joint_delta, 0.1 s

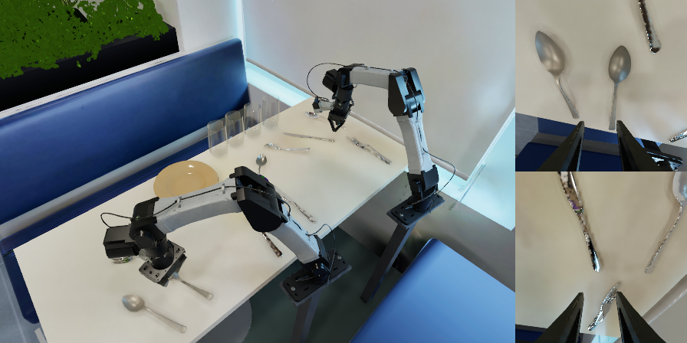R joints -3 127 108 -69 1 -31, 437 -254 80, 4 -2 -100, 48 -88 4, 45. L joints 63 122 104 -73 0 36, 188 590 95, -1 -2 -100, 44 -90 2, 44. Camera -283 630 901, 59 -40 -71, -56 -83 0

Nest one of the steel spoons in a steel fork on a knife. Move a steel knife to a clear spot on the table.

R536585654446495456499 L535589650450496493501
